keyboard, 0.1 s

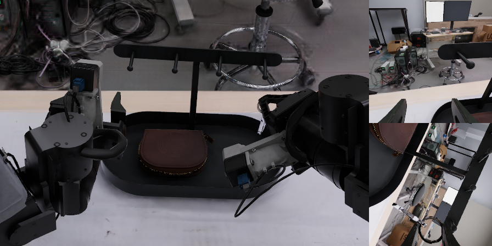R 145 540 537, -38 37 85, -43 -88 19, 30. L -101 558 567, 10 7 99, 99 3 -10, 56. Camera 699, 3 73 68, 100 -4 0

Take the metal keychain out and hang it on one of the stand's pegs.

R> x5 L> a3 s1
